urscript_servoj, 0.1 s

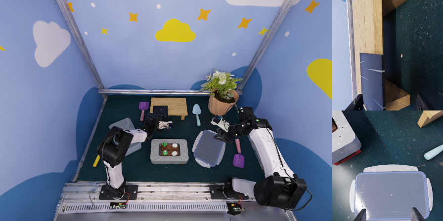R joints -6 72 68 -69 -32 -60, 259 -243 204, 30 48 -82, 85 -52 0, 47. L joints -28 107 52 26 -3 79, 442 81 88, 80 -35 -48, -51 2 -86, 59. Camera -121 65 880, 63 -2 -78, -1 -100 2
servoj([-0.1058, 1.2590, 1.1873, -1.2060, -0.5566, -1.0511]) # right
rq_move(127) # right
servoj([-0.4860, 1.8594, 0.8991, 0.4622, -0.0585, 1.3782]) # left
rq_move(94) # left

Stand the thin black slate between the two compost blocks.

rq_move(126) # right
servoj([-0.4816, 1.9147, 0.9497, 0.5194, -0.0441, 1.3752]) # left
